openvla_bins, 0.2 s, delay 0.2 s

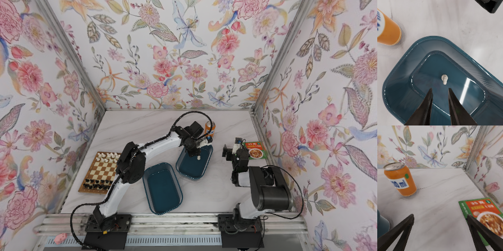R 261 123 925, 9 -51 86, 100 5 -8, 95. L 50 153 922, 37 48 80, 29 76 -59, 29. Camera 882, 1 -63 -77

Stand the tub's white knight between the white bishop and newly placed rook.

128 128 128 128 128 128 255 128 131 131 127 128 129 76
